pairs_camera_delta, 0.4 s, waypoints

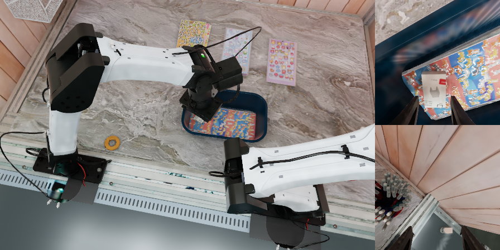R 450 80 422, 73 26 63, 42 55 -72, 62. L 43 -36 773, 8 33 94, 83 51 -25, 41. Camera 725, 0 -42 -91

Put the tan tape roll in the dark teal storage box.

R: position x=+8 y=+52 z=-2 rotation rx=-3.3 ry=+1.3 rz=+10.0 | L: position x=+5 y=-18 z=-27 rotation rx=+1.1 ry=+0.2 rz=+1.0 grip=+5
